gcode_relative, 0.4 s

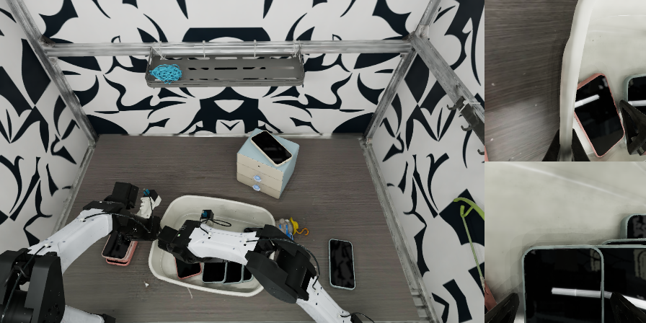R 250 34 31, 38 -26 -89, -8 -97 25, 89. L 288 208 68, 19 -38 -90, -16 -92 35, 8. Camera -95 -42 910, 62 -1 -78, -1 -100 0

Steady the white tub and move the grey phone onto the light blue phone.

T1 G91 G1 X-0.4 Y-0.8 Z0.6 A0.0 B0.0 C0.0 S90.2
T2 G91 G1 X0.1 Y-0.4 Z-0.7 A0.2 B0.0 C-0.1 S0.0
